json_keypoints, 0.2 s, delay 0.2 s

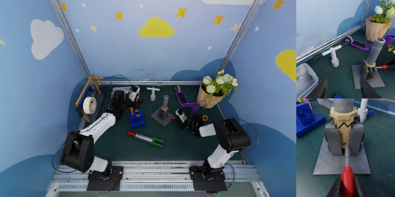R 350 -155 55, 60 66 -45, 74 -67 -1, 20. L 400 104 250, 70 -66 -28, -69 -73 -1, 54. Camera -142 54 870, 65 0 -76, 0 -100 0
{"right": {"points": [277.8, -234.4, 108.9, 335.0, -141.4, 55.2, 364.8, -168.6, 54.9]}, "left": {"points": [316.3, 183.0, 283.3, 375.1, 77.1, 250.0, 425.9, 131.1, 250.4]}}

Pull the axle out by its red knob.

{"right": {"points": [266.5, -240.0, 108.2, 324.2, -148.0, 54.1, 350.6, -171.2, 54.2]}, "left": {"points": [316.5, 182.9, 283.6, 374.8, 76.7, 250.2, 426.3, 131.4, 250.5]}}
